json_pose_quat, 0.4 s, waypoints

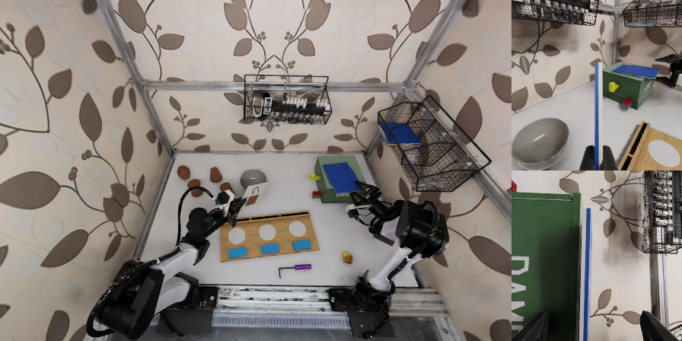R 393 -358 147, 83 56 2, -3 1 100, 73. L 288 114 216, 67 -75 1, -75 -67 0, 5. Camera -124 55 898, 63 1 -77, 1 -100 -1
{"right": {"position": [0.393, -0.358, 0.147], "rotation": [0.344, 0.321, 0.623, 0.625], "gripper": 0.073}, "left": {"position": [0.288, 0.114, 0.216], "rotation": [0.291, 0.644, -0.287, 0.647], "gripper": 0.005}}

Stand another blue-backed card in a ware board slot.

{"right": {"position": [0.393, -0.355, 0.138], "rotation": [0.334, 0.332, 0.623, 0.624], "gripper": 0.072}, "left": {"position": [0.289, 0.115, 0.216], "rotation": [0.291, 0.644, -0.288, 0.646], "gripper": 0.000}}
